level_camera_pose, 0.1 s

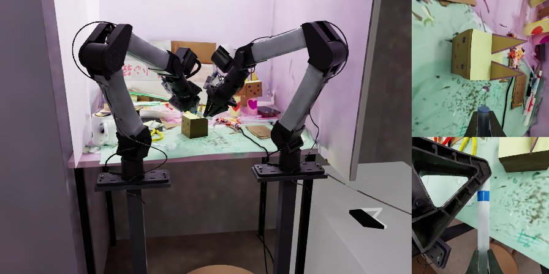R 5 384 1244, -56 82 16, 78 45 44, 10. L -47 387 1315, 27 75 61, 68 -59 43, 13. Camera 510, 0 35 94, 100 0 0
R501596561444582516578545544010 L488597579527575561568441543013

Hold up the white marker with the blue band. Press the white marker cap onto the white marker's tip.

R504597559444581516578545544000 L492597576535575556567438541000
